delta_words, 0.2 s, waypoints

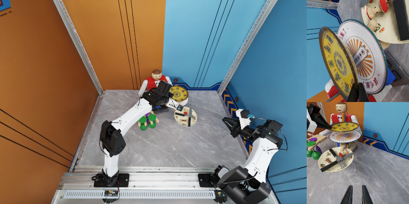R 394 598 373, -55 24 80, 82 0 57, 14. L 107 613 536, 49 66 57, -43 75 -50, 5. Camera 885, -1 77 64, 100 1 0

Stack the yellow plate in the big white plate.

R right 0 close 1 L down 7 away 2 tipaway 0 close 5
